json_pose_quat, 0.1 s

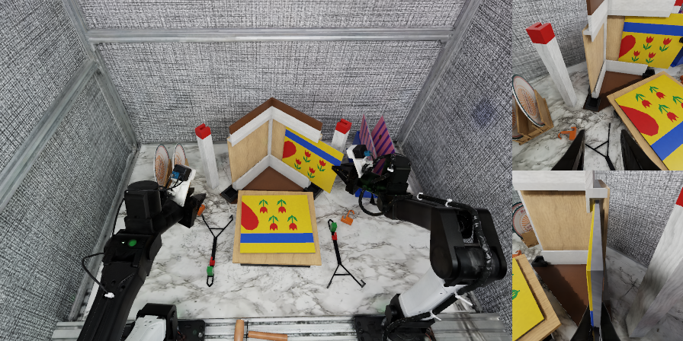R 435 -201 192, 68 70 -21, 72 -69 0, 6. L 285 219 267, 79 -44 -42, -49 -87 -1, 35. Camera -151 66 873, 65 -1 -76, -2 -100 0
{"right": {"position": [0.435, -0.201, 0.192], "rotation": [0.246, -0.715, -0.304, -0.580], "gripper": 0.006}, "left": {"position": [0.285, 0.219, 0.267], "rotation": [0.131, 0.814, -0.216, 0.523], "gripper": 0.035}}

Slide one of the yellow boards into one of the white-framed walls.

{"right": {"position": [0.449, -0.197, 0.208], "rotation": [0.238, -0.697, -0.306, -0.603], "gripper": 0.000}, "left": {"gripper": 0.034}}
